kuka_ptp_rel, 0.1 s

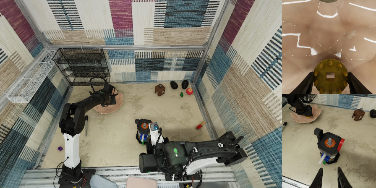R joints 98 60 66 -83 56 76, 121 -125 260, 80 22 -56, 26 -97 -2, 25. L joints -19 124 94 -32 -12 -22, 504 174 43, 49 6 -87, 12 -99 0, 57. Camera -132 -73 893, 64 -1 -77, -3 -100 -1

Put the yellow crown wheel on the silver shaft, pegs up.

R: GRIP(25.7)
L: PTP_REL {A1 -0.06, A2 0.04, A3 0.00, A4 -0.02, A5 -0.03, A6 -0.06}
L: GRIP(46.9)
